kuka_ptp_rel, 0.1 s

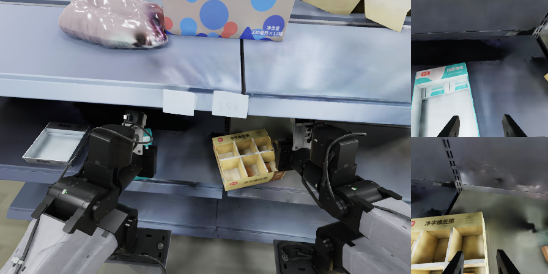R joints 21 37 10 1 5 5, 259 -142 112, 86 24 -45, 24 -97 -5, 38. L joints -16 10 15 -39 -11 -7, 201 211 113, 83 -4 -55, -5 -100 0, 49. Camera -125 41 574, 64 3 -77, 8 -100 2

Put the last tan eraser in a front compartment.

R: PTP_REL {A1 -3.56, A2 2.01, A3 -0.33, A4 3.08, A5 -3.64, A6 -2.46}
R: GRIP(39.3)
L: GRIP(50.1)
